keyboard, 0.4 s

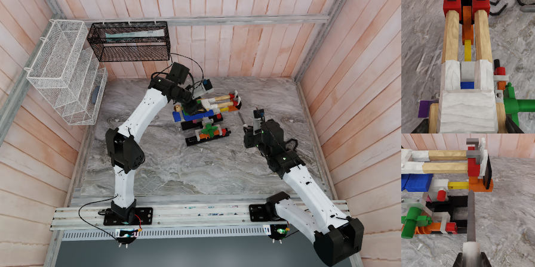R 181 755 446, -31 50 81, 95 12 29, 16. L -4 742 558, 63 75 20, 29 1 -96, 66. Camera 966, -1 87 49, 100 1 0

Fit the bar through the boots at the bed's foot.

R> x16 L> f9 x42
